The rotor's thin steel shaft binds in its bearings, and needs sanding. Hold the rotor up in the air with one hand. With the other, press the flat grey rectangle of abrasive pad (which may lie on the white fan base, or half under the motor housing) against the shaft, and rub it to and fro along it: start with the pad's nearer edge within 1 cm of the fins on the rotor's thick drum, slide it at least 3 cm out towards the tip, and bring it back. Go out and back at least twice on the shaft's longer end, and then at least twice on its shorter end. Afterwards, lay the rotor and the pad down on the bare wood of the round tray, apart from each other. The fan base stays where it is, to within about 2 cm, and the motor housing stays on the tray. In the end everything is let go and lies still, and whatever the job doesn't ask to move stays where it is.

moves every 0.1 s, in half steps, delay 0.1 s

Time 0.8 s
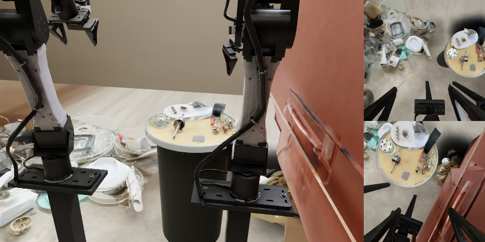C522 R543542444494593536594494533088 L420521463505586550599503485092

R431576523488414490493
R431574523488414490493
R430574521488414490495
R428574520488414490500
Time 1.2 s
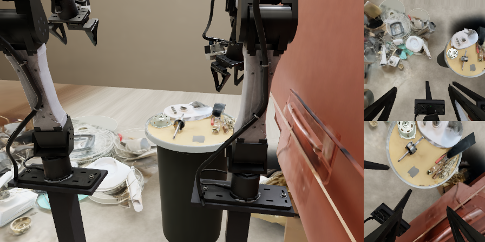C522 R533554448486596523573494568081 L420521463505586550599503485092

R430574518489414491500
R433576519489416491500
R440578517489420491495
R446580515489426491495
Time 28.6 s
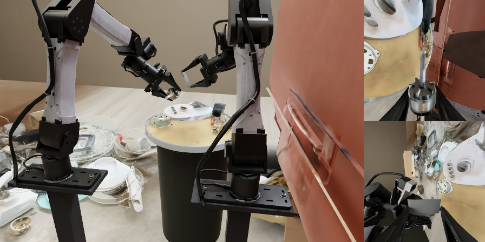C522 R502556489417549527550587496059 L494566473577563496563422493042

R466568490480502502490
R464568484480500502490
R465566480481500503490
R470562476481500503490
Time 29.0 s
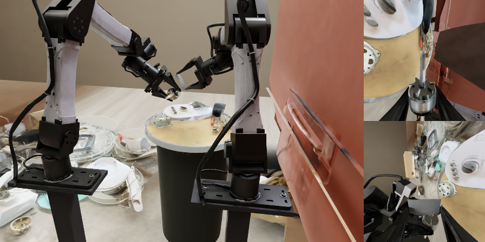C522 R497558490417548528549587495059 L494567473577563496563423493042

R474558469481502503490 L503496503
R478548461483502505490 L501496501
R479540451484502506490 L503496503
R474530440484500509490 L506490500
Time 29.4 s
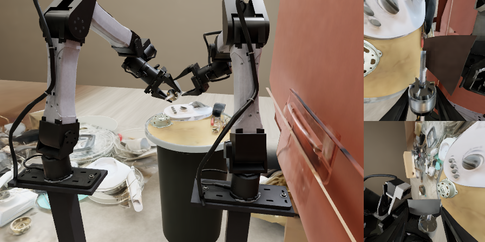C522 R495564488417548527547588490059 L493568474577564496564423494042

R470524435485500511490 L507488499
R466524442487498509490 L507488499
R464526449486496508490 L507488499503502494490
R466524458486494508490 L507488499503502494490
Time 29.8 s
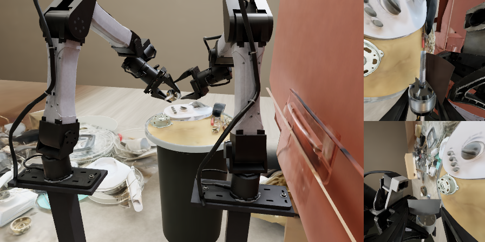C522 R494565483416546530544589488059 L493568474576564496564423494042

R468524459487492507490 L506488497
R469526461488490505490 L504490496
R469526461488490505490 L504490496
R469526461488490505490 L504490496
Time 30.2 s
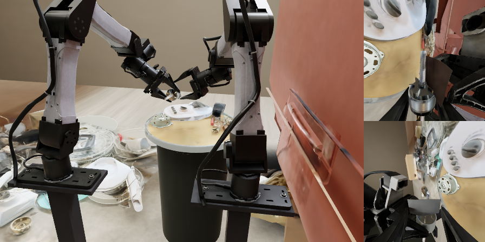C522 R494565483416545531543589486059 L493568474577564497564423494042

R469526461488490505490 L504492496
R469526461488488505490 L504492496
R469526461488488505490 L503492494
R469526461488488505490 L503492494
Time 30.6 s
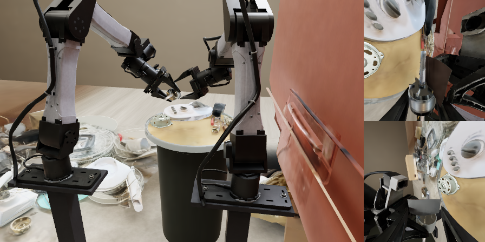C522 R494565483417545532543589486059 L493568475577564497563423494042

R476534474490486501490 L502494496
R482544487492486500490 L503494494
R484540506496484496490 L502494496
R483542523497484494490 L502496496
R486542532500486492490 L502496493
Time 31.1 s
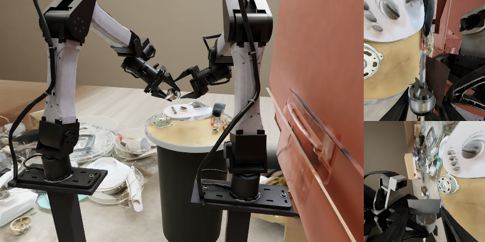C522 R494565484416546529544589485059 L493567475578563498563423493042

R490540539505488487490 L503496486
R492538535505490487490 L508494482496506498490
R492536535506490486490 L509494481496506498490
R492536529505492487490 L509494481496506498490
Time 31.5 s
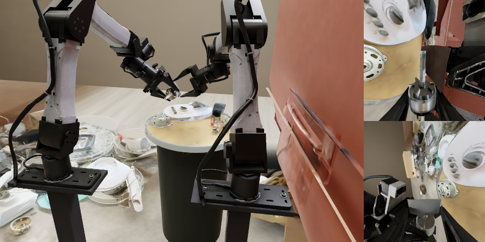C522 R494565490417549525547587487059 L492568477577564500564423493042

R492538527506492489490 L509494481496506498490
R491538519505492490490 L509494481497506497490
R489538515502492493490 L509494483499506499490
R490540509500494494490 L509494486499506499490
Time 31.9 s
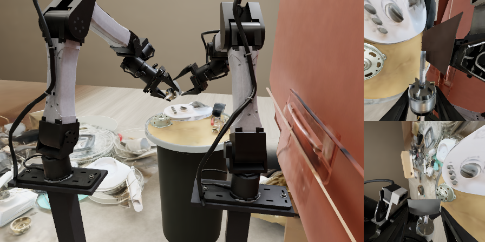C522 R495565494418551526550586490059 L492568476577564499563423495042

R488540505500494494490 L509494486499506499490
R489540502499494496490 L509494486501506499490
R489538502499494496490 L509494489501506499490
R487540501499494496490 L509494489501506499490
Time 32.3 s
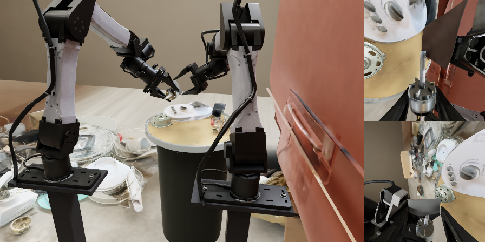C522 R495565494418552526551585490059 L492568476577564498563423495042

R487538501499494496490 L507494490501506499490
R487538501500494497490 L509494492501506499490
R487538501499494499490 L507492493503506497490
R486538499499494499490 L507492496503504497490
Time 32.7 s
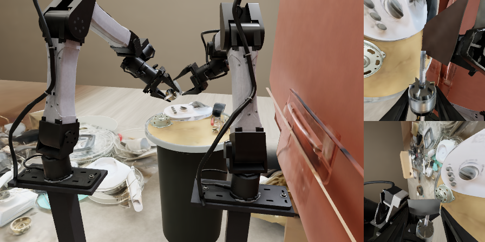C522 R495565495419552526551585490059 L492568475577564497564423495042

R486538499499494499490 L507492496503504497490
R486538499499494499490 L507492496
R484538482496496501490 L507492496
R483538467496498504490 L507492496
R478542438490498509490 L507492496
R478540417482500513490 L507490496504504496490
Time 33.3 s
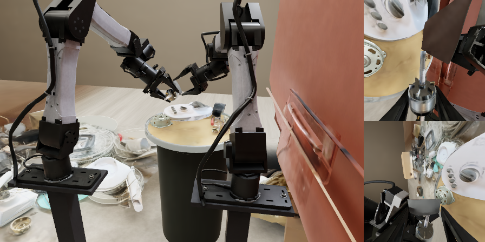C522 R495565494418550529551586494059 L492568474576565497564424496042

R474538407478500515490 L507488502506504495490
R464540402472496517490 L502490509507502496490
R460538406474494516490 L499492514509500498490
R460536412475492515490 L498494515507498499490
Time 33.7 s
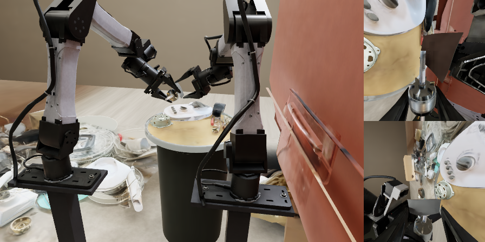C522 R496566487419547533547588491059 L494568472577563493563422496042

R458536416477488513490 L498494515508498500490
R456534423481486512490 L496496517508498500490
R456532429483486511490 L495496515508496500490
R456532432484486509490 L495496515507496502490
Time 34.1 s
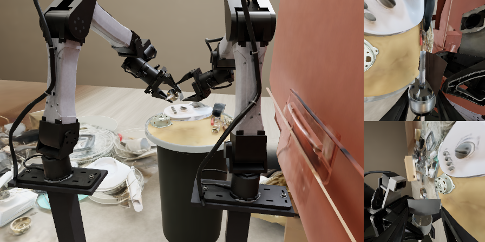C522 R496566481418546534545588487059 L494567472578563493562422494042

R457532439484484509490 L495496513504496502490
R457534442483484508490 L494498514504496502490
R456534443483482508490 L494500514504496502490
R456534443483482508490 L494500514504496502490
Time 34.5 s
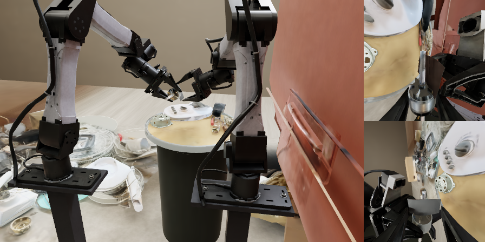C522 R496566481418546535545589487059 L494567472578562493562422493042

R456534443484482509490 L494500514503494503490
R456534443484482509490 L494500514503494503490
R457534442483482508490 L494500514503494503490
R456534443483482508490 L494500514503494503490
R459534459484482509490 L494500514503494503490
R461534476484482509490 L494500514503494503490
R462532497486480505490 L494500514503494503490
R467532517490480501490 L494500514503494503490
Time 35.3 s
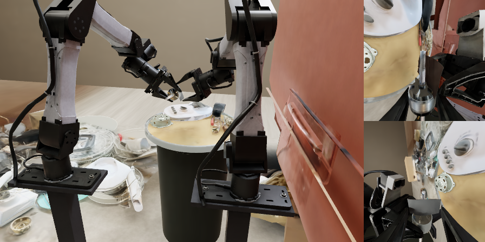C522 R496566481418547533544588485059 L494567473578562494562422493042

R469530528497480497490 L494500511
R473528536505482493490 L497498503
R477528537507484490490 L499496496
R482528536509486489490 L503496492494500497490
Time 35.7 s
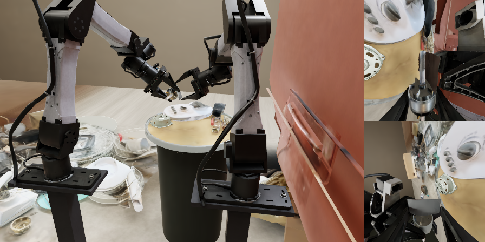C522 R495566486417548527545588483059 L493567475577564499564423491042

R482528530507488490490 L505496490494502497490
R482530528507490490490 L505496487492502497490
R484534521505490490490 L505496485492502497490
R484536518503490492490 L505496485492502497490
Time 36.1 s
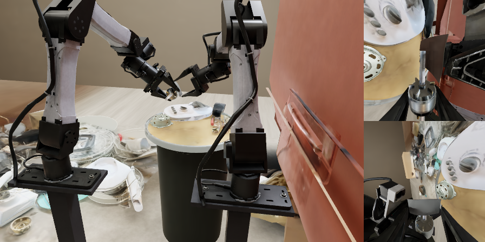C522 R495565491417550526548587487059 L493567476577564500564424491042

R483536511502492493490 L505496485492502497490
R483538505502492493490 L505496485492502497490
R482538501500494494490 L505496485492504497490
R482538501499494496490 L505496485493504498490
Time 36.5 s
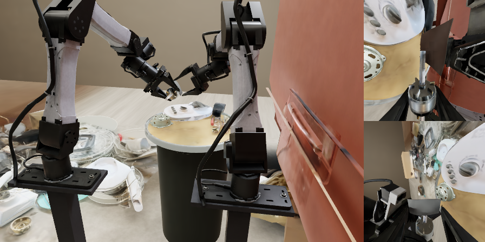C522 R495565493418551526550586489059 L493567476577564499564423492042

R482538501499494496490 L505496487494502497490
R480538499499492496490 L505496490
R483536499499494496490 L505496490
R483536499499494496490 L505496490
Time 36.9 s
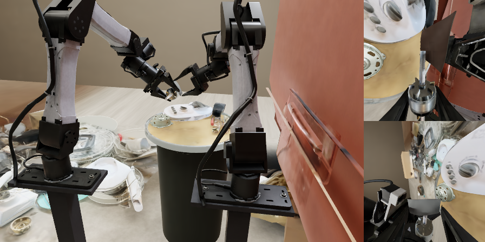C522 R495565493418551526550586490059 L493567476577564499564423493042

R485534498497494497490 L505496490
R485534498497494497490 L505496490
R482534484496496498490 L505496490
R481536468494498503490 L505496490
R478538447491498505490 L506496489
R479536424484500509490 L506494489499506496490
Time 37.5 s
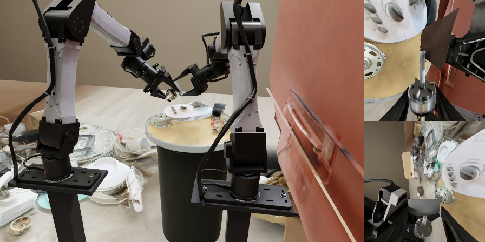C522 R495566493418549528549587493059 L492568475576565499565424494042

R477536416478500512490 L507494493500506494490
R474534410475498515490 L506494500504504496490
R470532411474496516490 L505494506506502497490
R467530414474494516490 L504496507507502499490
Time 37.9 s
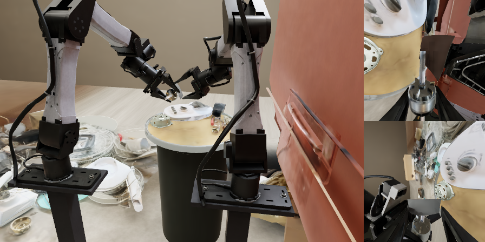C522 R496567487418547533548588492059 L493567473577564495564423496042

R465528418477492513490 L502496509507500499490
R464526419478490512490 L501498507506500500490
R462524423480488511490 L501498507
R461524425483486511490 L500500506
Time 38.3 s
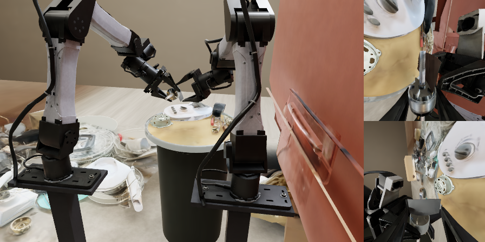C522 R496567482418547534545588488059 L493567473578563495563422494042

R459524429484486509490 L498500507
R458524428483484511490 L497500508
R461522438483482511490 L497500511
R464520446484480512490 L495502513
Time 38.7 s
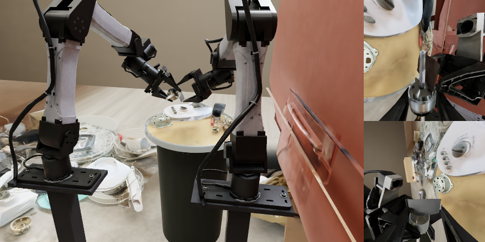C522 R497567481420548536546588487059 L494567472578562494562422493042

R474512466487478509490 L494502514503496503490
R485506487490478507490 L494502514504496502490
R498498510496478504490 L491504517504494504490
R510492526501480504490 L489504515503494506490
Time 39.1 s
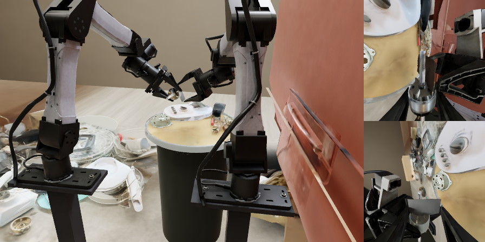C522 R497567480419550530547586482059 L495566472579561493561421492042

R534480528506484503490 L487506512500492506490
R557468529511488500490 L487510509500494506490
R578464502514492492490 L487514507498494507490
R593464480518496484490 L484524509495492510490
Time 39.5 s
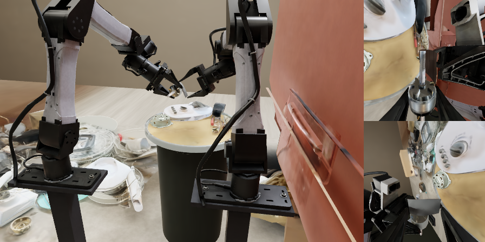C522 R502563483418552522549585481059 L496564473580559495559420489042

R591482446517500465490 L484526509495492510490
R588488424520500448490 L486526508495492510490
R585494397520502433490 L490528507498494515490
R588514383514506427490 L494528503502494520490
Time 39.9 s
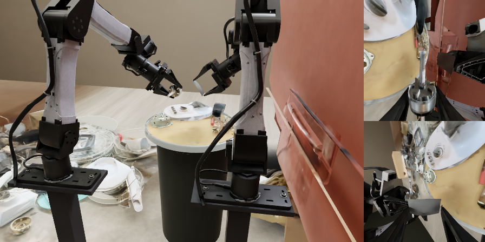C522 R515560475428564526563576485059 L495564473579561496560421490042

R588534383506508427490 L500532503509494533490
R588542389500510429490 L507534502517494545490
R574540412497508443490 L511536500525496556490
R559536432495508456490 L508540506531494564490
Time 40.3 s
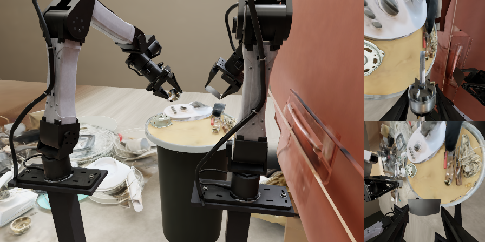C522 R526560459455583534585551487059 L495568472568573499572432487042

R541530456494506473490 L502546514535490571490
R525526468494504484490 L498552518537488572490
R515522478495502494490 L493558522537486575490
R511520479 L488564522535484576490
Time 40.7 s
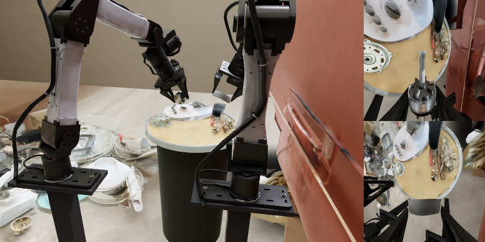C522 R531562454468588534591538485059 L499571469543589512589460477042

R506518480 L483572526533484568490
R506516480 L483574529530486556490
R503512486 L478584529524486541490
R503504492 L478590526519488529490
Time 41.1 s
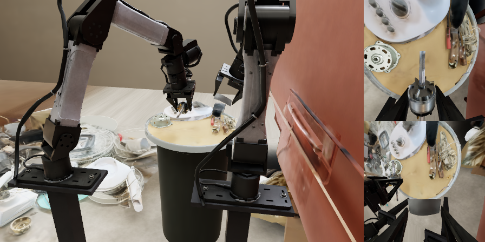C522 R532564452469589533591538484059 L501580469517596524596489475042

R502502496 L477588519512490522490
L466598501502492523490
L468590494501494521490
L469578493501496518490
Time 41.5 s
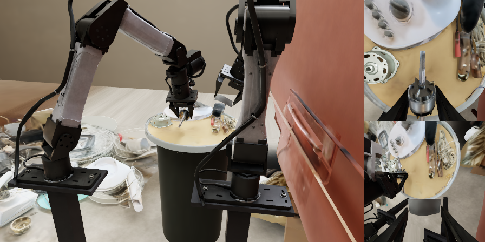C522 R532564452469589533591537484059 L502588473513594530597494477042

L472562493502496517490
L473556495499496517490
L473550495499496517490
L473548495499496517490
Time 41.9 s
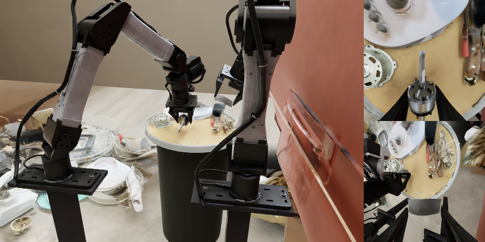C522 R533564452469589533591537484059 L501592473513594530597494477042

L473542495501496516490
L473542495501496516490
L473542495501496516490
L473542495501496516490
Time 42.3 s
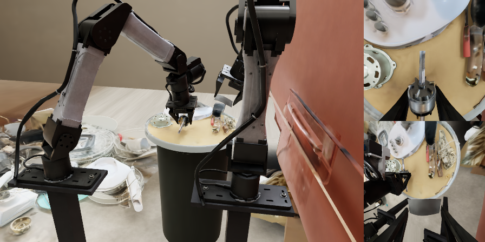C522 R533564452469589533591537484059 L501593473512595530597495477042

L476534495499496514490
L486520497501498510490
L493510501
L492510500
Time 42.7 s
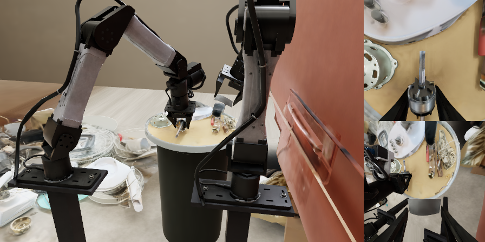C522 R533564452469589533591537484059 L499596472507595531598500478042

L492510500
L492510500
L492508500
L493508498
L494508500
L496508498
L497508497
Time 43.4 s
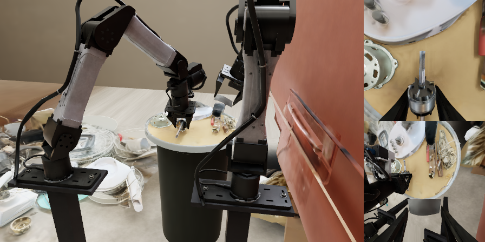C522 R532564452469589533591538484059 L499596472506595532598501478042

L497508497
L497508497
L499502499
L500498500
L500498500499500501522
L501498501499500501522
L501498501499500501520
L507486502
L510484502
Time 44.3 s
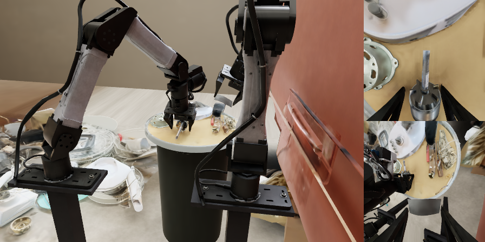C522 R532564452469589533591538484059 L498598472504595531598503478063

L510484502
L508484503
L508482503
L510480502
L510470502
L511462503
L513430505500500494500
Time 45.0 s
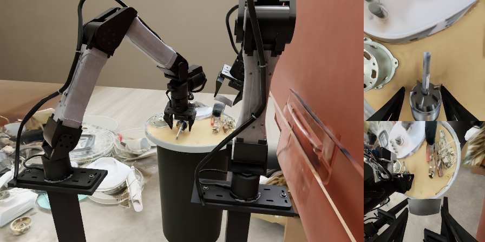C522 R532564452469589533591538484059 L498598472503595531598504478063

L515402508502500490500
L515372516504502478500
L510348523503504465500
R489512502496500493490 L489342529498506445500
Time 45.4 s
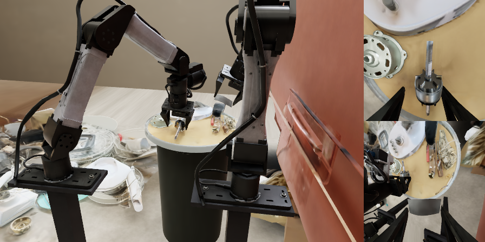C522 R532564452469589533591538484059 L494594469498597525597508479063

R479522506492500486490 L473348533493510428500
R454552512480504469490 L454372521485518419500
R437578517472506455490 L445398502478526417500
R438604519467510449490 L454410491478530417500
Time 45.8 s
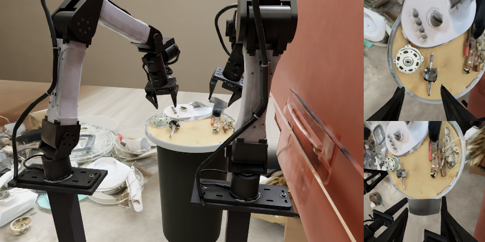C522 R526568452475593528594530486059 L483578476523595521597481483063

R452610522470516446490 L465406489482532416500
R479600525485518457490 L489406485492530426500
R495588530496516469490 L503408486500528438500
R508572523504514480490 L520418484506524454500
